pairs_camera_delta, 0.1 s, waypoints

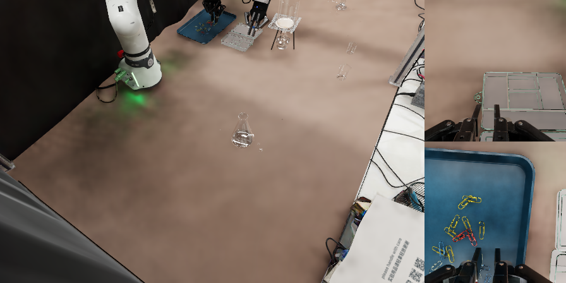R 12 -664 1477, 5 56 82, 84 42 -34, 20. L 199 -550 1381, -29 88 38, -83 -43 36, 20. Camera 900, -7 -56 -82

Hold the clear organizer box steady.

R: position x=+5 y=-7 z=+3 rotation rx=+0.0 ry=+1.3 rz=-0.2 | L: position x=-2 y=+1 z=-9 rotation rx=-1.5 ry=-0.2 rz=+0.4 grip=+1
